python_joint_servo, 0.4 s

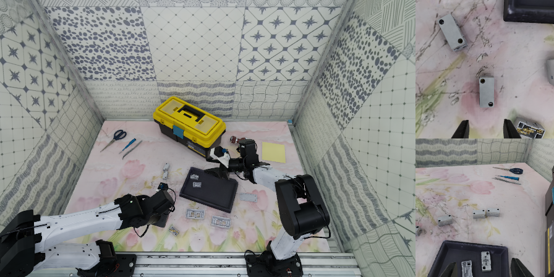R joints 14 96 50 9 -60 -36, 341 -65 155, 16 94 -29, 99 -16 3, 48. L joints -58 71 39 -41 -17 -40, 167 123 71, 36 -11 -93, -27 -96 1, 32. Camera -109 -63 886, 63 0 -77, 0 -100 0
right.servo_j([0.240, 1.682, 0.875, 0.151, -1.053, -0.631])
right.gripper.move(0.048)
left.servo_j([-1.011, 1.233, 0.680, -0.719, -0.298, -0.703])
left.gripper.move(0.032)

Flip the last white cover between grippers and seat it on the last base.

right.servo_j([0.379, 1.769, 1.169, -0.447, -0.690, -0.834])
left.gripper.move(0.033)
